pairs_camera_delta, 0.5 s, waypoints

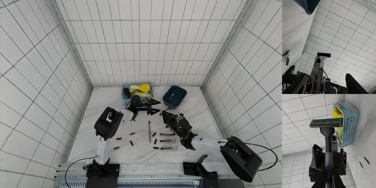R 160 132 822, -49 -59 65, -12 78 62, 12. L 131 92 861, 100 -3 9, 2 -90 -45, 62. Camera 892, -1 -65 -76

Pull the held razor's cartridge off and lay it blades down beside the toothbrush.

R: position x=-4 y=-11 z=-23 rotation rx=+4.4 ry=-3.5 rz=+1.1 grip=-12 | L: position x=+19 y=-7 z=-7 rotation rx=+3.2 ry=+4.7 rz=-1.4 grip=+1
